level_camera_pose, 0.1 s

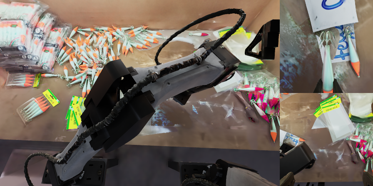R 281 238 205, 2 89 45, 100 -1 -4, 93. L 112 478 218, -25 95 21, 59 -2 81, 14. Camera 549, -2 91 42, 100 2 0
R570559301502589545600499496093 L528620305475595521559498581014

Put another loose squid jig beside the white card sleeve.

L527620303471594519558501581010
